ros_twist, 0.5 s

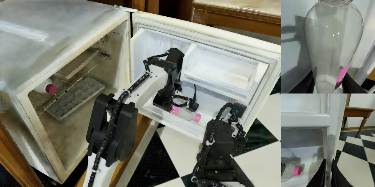R 340 -227 249, 84 -53 -11, -53 -85 2, 14. L 481 -31 152, 35 -16 -92, -84 38 -39, 54. Camera -99 -4 744, 72 11 -69, 14 -99 0

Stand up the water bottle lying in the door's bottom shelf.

right_twist: {linear: {x: 0.000, y: 0.000, z: 0.000}, angular: {x: 0.00, y: 0.00, z: 0.00}}
right_gripper: {position: 0.000}
left_twist: {linear: {x: -0.014, y: 0.036, z: 0.099}, angular: {x: -0.44, y: -0.46, z: -0.28}}
left_gripper: {position: 0.013}
